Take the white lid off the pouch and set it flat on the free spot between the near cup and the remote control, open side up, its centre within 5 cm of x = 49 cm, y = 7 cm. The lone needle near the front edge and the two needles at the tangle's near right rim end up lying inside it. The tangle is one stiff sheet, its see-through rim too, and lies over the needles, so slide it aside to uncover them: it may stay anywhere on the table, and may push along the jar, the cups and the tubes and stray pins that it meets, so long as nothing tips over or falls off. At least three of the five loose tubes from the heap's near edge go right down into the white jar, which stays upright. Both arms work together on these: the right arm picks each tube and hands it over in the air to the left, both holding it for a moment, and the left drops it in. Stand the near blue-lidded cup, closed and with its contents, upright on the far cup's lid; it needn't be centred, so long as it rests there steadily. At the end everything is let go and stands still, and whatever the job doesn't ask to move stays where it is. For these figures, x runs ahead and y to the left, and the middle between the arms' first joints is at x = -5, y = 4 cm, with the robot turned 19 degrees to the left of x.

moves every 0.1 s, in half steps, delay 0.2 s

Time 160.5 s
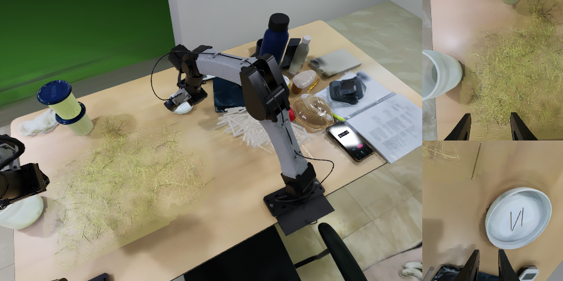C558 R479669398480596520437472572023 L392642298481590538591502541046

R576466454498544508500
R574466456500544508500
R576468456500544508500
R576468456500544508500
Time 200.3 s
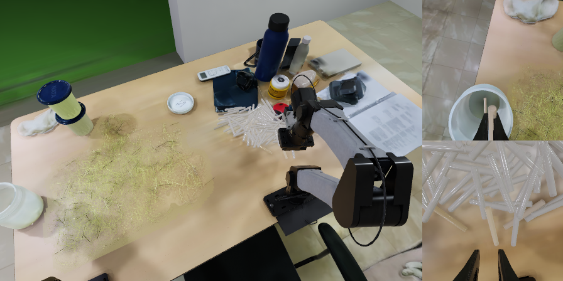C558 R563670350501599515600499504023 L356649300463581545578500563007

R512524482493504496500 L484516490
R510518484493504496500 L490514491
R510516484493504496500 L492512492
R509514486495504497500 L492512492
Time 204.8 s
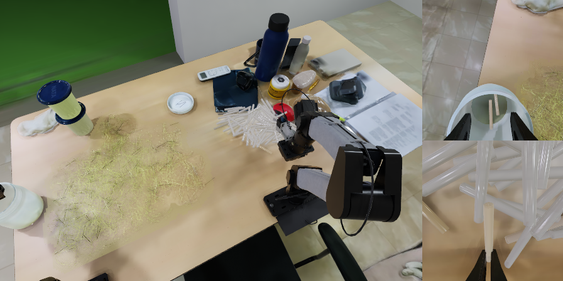C558 R566681346499599513595497530007 L353657298464582544578501562046

R504418511506498499494 L543406528510502502500
R488410524507498504494 L557420530511504496500
R474412523505498505494 L567442530511504490500
R451430517501498513494 L577462530508506483500
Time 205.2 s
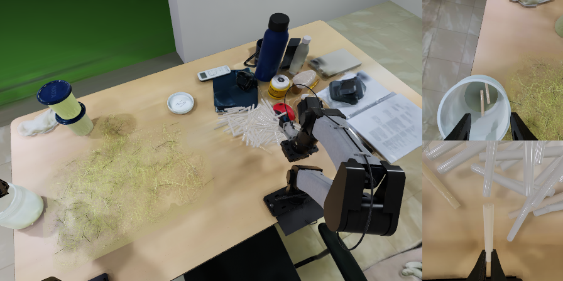C558 R566673343499600509595498530007 L361651299469586542580499560046

R434444518498500516494 L581470531509506479500
R423456513493504521494 L583472532511506480500
R418462510489506522494 L585472532512508476500
R415464505489506522494 L589472531510508474500
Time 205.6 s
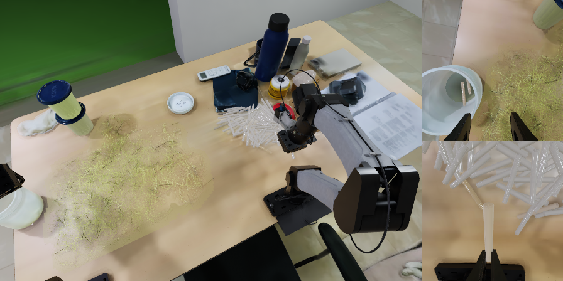C558 R559664345493599509593504535007 L373649302479588542582493557046

R413466502489506522494 L589472533510508474500
R413468496488508524494 L590474535511508472500
R411468494488508524494 L591478531509508471500
R409470495488506524494 L594480530507508471500
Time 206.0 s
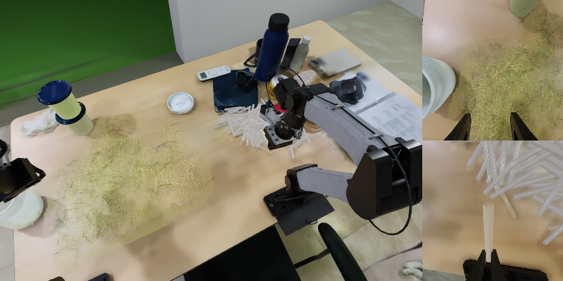C558 R546661345483599500592516537007 L386649306492590543583482552046

R407470495488506526494 L596482530505510468500
R408472491488506526494 L596484530505510468500
R408470489488506526494 L594482530505510468500
R407472487486504525494 L595482532505510468500
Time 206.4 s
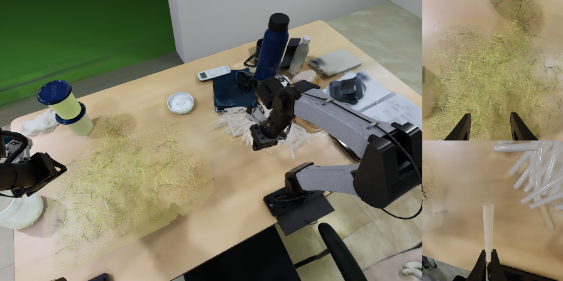C558 R535659343474596494589527536007 L399649309504590544583472548046

R407472485486504524494 L595482532505510468500
R408472481486504524494 L595482532503510468500
R410472481486504524494 L596482530503508468500
R410472481484504523494 L598482529504510466500
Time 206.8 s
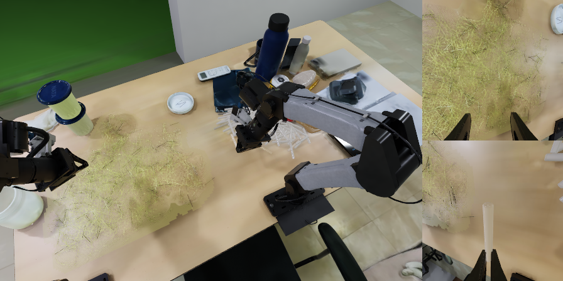C558 R520658341461591488584541536007 L415649313521588543581460543046

R410474479482502523494 L598480527504510466500
R411474477482502523494 L597484523499510467500
R411472477484502523494 L598488521499510467500
R411472475482502523494 L598488521499512467500
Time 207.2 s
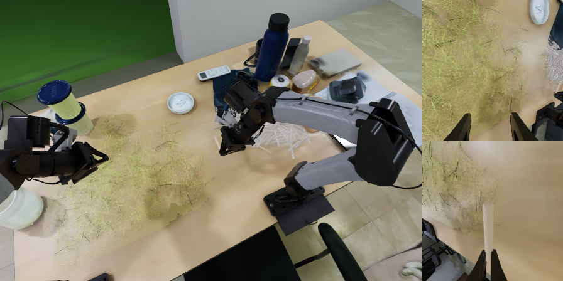C558 R507658338451585482578552534007 L428649318536583543577448538046

R412474473483500521494 L598488519497512467500
R414476474481500520494 L597496516496512466500
R413474476483500521494 L597498516496512466500
R441476482487502513494 L569496506494508474500
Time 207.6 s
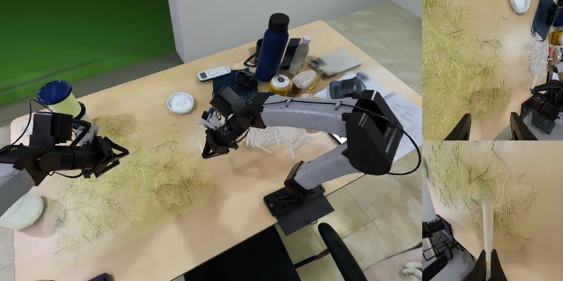C558 R493657335441577477571564531007 L442648322549576542570437532046

R444476483487500511494 L562504500491508477500
R442474486489500514494 L559506503495508478500
R438476486491498514494 L561512504495510478500
R458478488492500508494 L545512494491508484500
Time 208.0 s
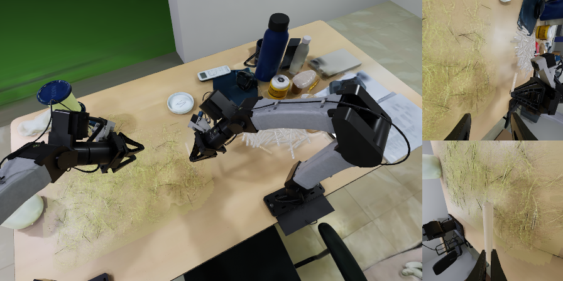C558 R486656332436572472566570528007 L451648325558570541564429530046

R461478491492500508494 L537512492493508486500
R460476495494500509494 L534510496495508487500
R461478493496498509494 L534512496495508487500
R465478492496498509494 L532514493494508488500
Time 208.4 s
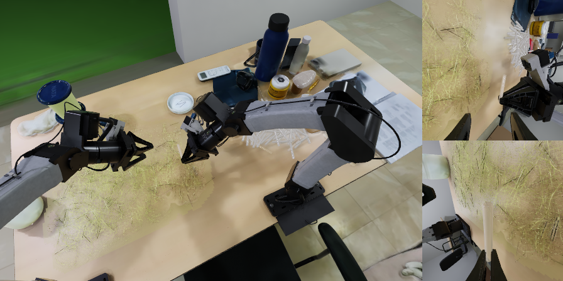C558 R479656331432567469562575525007 L458650328565565539559424528046

R466478494498498510494 L530512493496508489500
R466478494496500507494 L528510494496508491500
R466480494496498507494 L526510494496506491500
R468478495496498507494 L526510494496506491500
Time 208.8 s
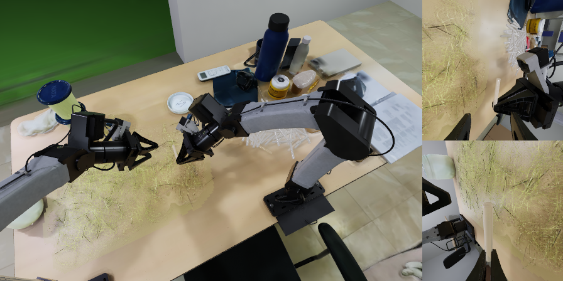C558 R476656330430564468559577524007 L461651329568562538556422527046

R474478496499498506494 L523506491496506493500
R478478497 L519504488495506495500
R480478499 L515502489495506495500
R482480500 L515500489497506495500
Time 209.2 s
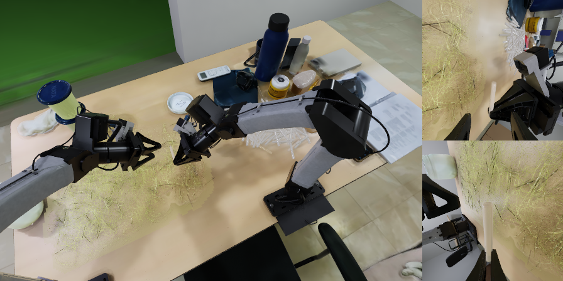C558 R474656329430563466559578522007 L463653330570561538555421527046

R482482500 L512500491497506495500
R482482500 L512500491497506497500
R486484499 L510500492
R492490500 L508500494
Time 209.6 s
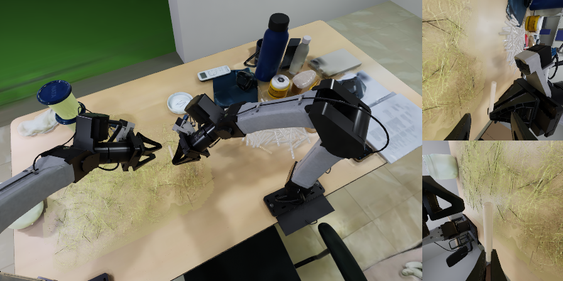C558 R472655329429562466558578523007 L463653329571560537554420527046

R498496500 L503498497
hold
hold
hold
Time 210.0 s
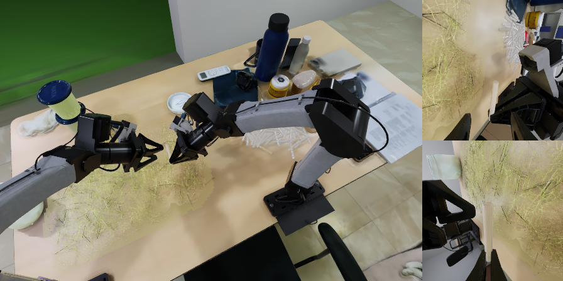C558 R471653329428561466557579523007 L464653328572560535554420527046

L501496502
L501496502
L501496504
L499496504
L499496504
L499496504
L499496504
L499496504
L499496504
L499498504
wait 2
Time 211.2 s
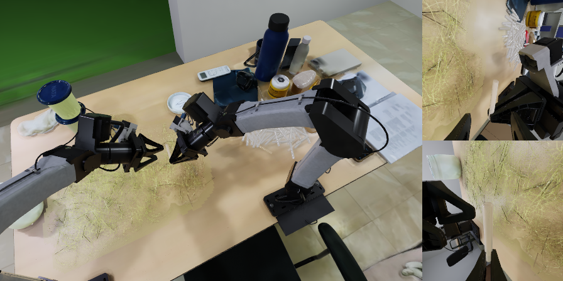C558 R471653329428561466557579523007 L465653328572560534554420527046

hold
L511504507513508505500
L520508511521514509500
L522510511524516510500
L520510511519512508500
L516510510513506507500
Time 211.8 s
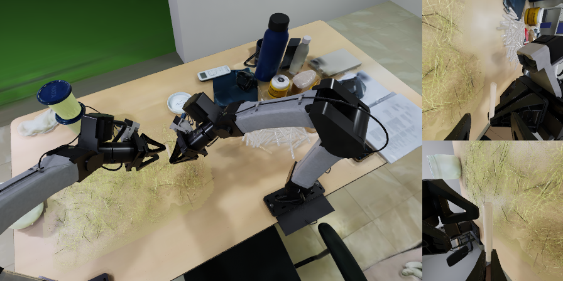C558 R471653329428561466557579523007 L466654329573560534556420520046

L514510509507504506500
L514510509505502503500
L514508511505500503500
L514510509505500503500
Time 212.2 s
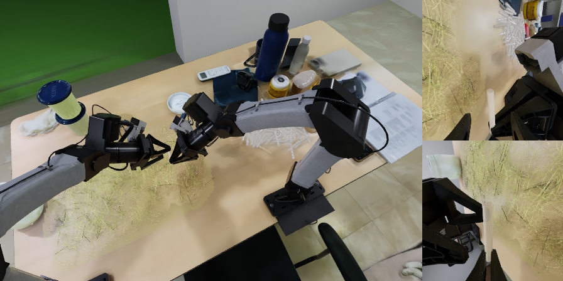C558 R471653329428561466557579523007 L469656329573560534559420513046

L510506509
L504502507
L503500505
L501498504
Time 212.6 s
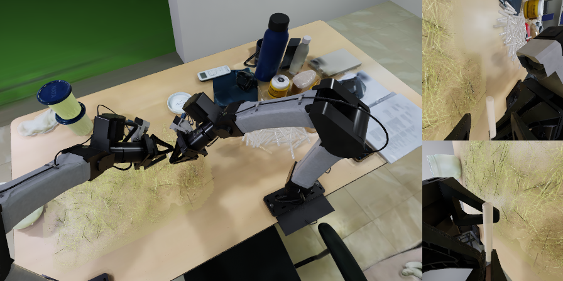C558 R471653329428561466557579523007 L470658330572560534560421511046

L501498504
hold
hold
L501500502502500500460
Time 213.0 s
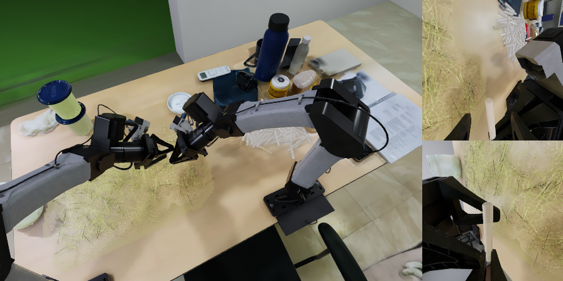C558 R471653329428561466557579523007 L471658331572560535560421511046

L500500500500500500460
L500500500500500500477
L502498499500502498493
L502498499500502498494
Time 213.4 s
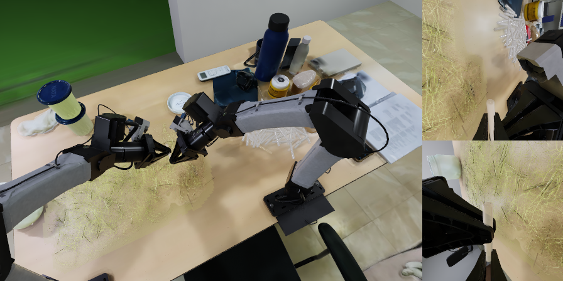C558 R471653329428561466557579523007 L470658331571560536561421511008

L502498499502502499494
hold
hold
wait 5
L501500496
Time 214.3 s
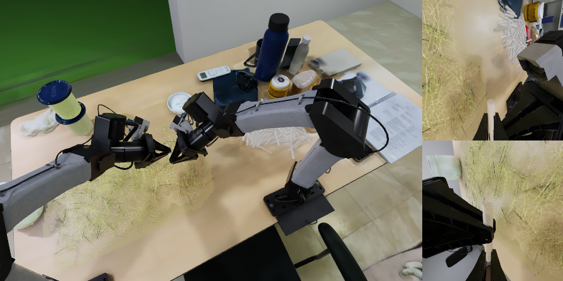C558 R471653329428561467557579524007 L471658331571560536561421512008

R500500498498500500518 L501500496
R501500496498500500518 L501500496
R500500498498500500513 L499504496
L495506497494496501494
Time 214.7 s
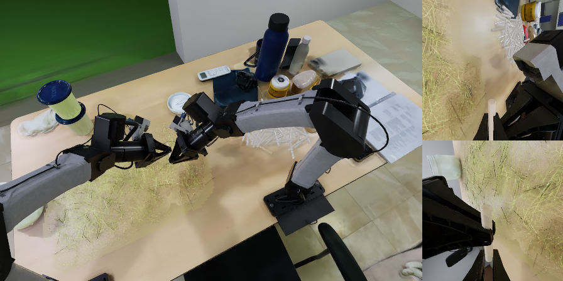C558 R471653329428561466556579523017 L471657332573559536560420509007

R499504504 L495506497493496503494
R499504504 L495506497494496501494
R519490515 L474488490496496501494
R538476523 L451470480496494501494
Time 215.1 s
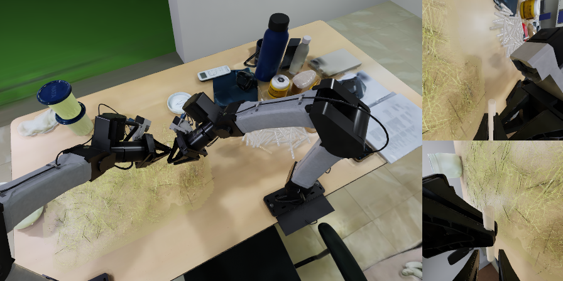C558 R471653329428560465556580522023 L471658331573559535560421508007

R553462529512504494500 L432460474500492508494
R557450536521506497500 L416452481507488514494
R555448539532506493500 L411464484510486521494
R550450549540508489500 L407480485508482527494
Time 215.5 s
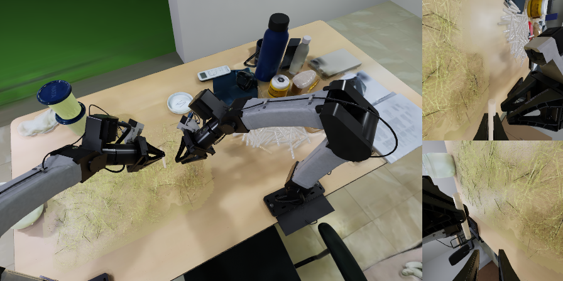C558 R479652329433565465563575520023 L465655326570563533562423514007

R549456554545510484500 L403488486507480532494
R552462557547512482500 L399490485506478534494
R554464558548512480500 L396488488506478536494
R558464559548514478500 L396490486506478536494
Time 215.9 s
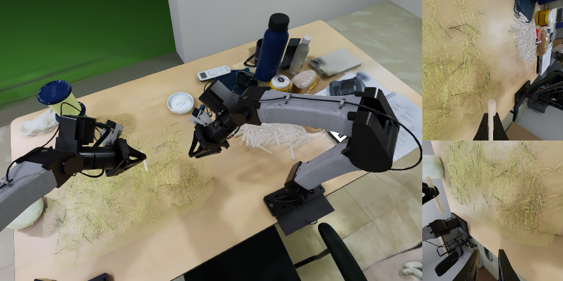C558 R489646331440576475571565526023 L453651322560570538569430519007

R558464561549514476500 L396490488506478538494
R560464559549514474500 L396486488506478538494
R540470550539510484500 L394484486506478538494
R520478539528506492500 L392482487507478539494
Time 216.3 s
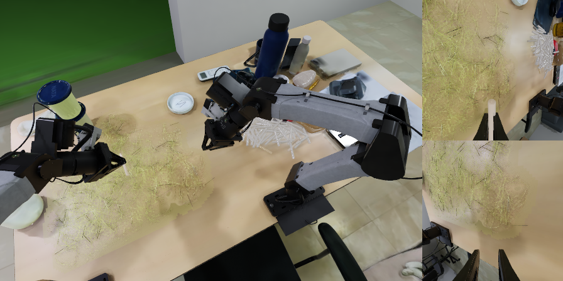C558 R498642335451587492581549532023 L439650318544579543577442527007

R508484527517504496500 L392478489507478539494
R506486520513502499500 L392478487506478538494
R502484517510500500500 L393478485505478540494
R501484515510500500500 L393474485505478540494
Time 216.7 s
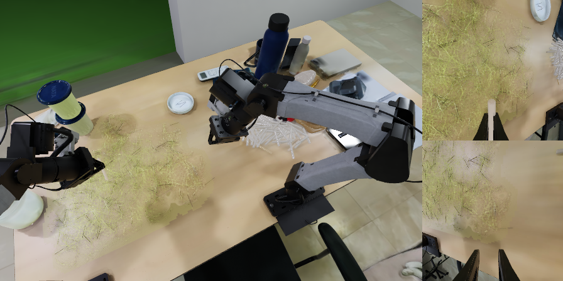C558 R501641338456590503585541534023 L425650314527585546582455535007

R501486513508500502500 L391472483505478540494
R502492509 L391472483505478540494
R501496502 L389470482505478540494
R500498500 L390470479503478540494
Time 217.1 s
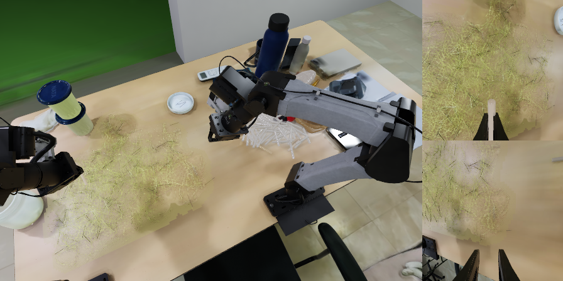C558 R501639340456589506585539536023 L411649311508588547585469543007

L390472477501478539494
L391474475501480539494
L391478473500480537494
L392480471498482534494
